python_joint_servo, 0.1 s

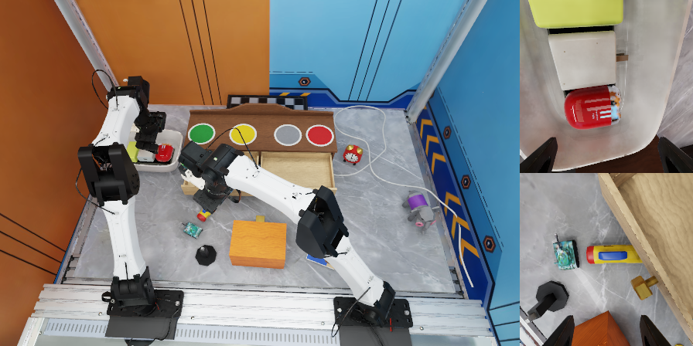R joints 58 134 132 -73 -1 1, 260 137 130, 11 23 -97, 85 -53 -3, 57. L joints 6 135 128 -71 2 -78, 504 359 98, 19 0 -98, 98 -9 19, 90. Camera -134 -26 905, 54 4 -84, 4 -100 -2
right.servo_j([1.019, 2.341, 2.307, -1.274, -0.023, 0.023])
right.gripper.move(0.057)
left.servo_j([0.106, 2.359, 2.235, -1.240, 0.029, -1.364])
left.gripper.move(0.090)

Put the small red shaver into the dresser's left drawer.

right.servo_j([1.011, 2.309, 2.301, -1.268, -0.019, 0.032])
left.servo_j([0.107, 2.388, 2.215, -1.262, 0.035, -1.384])
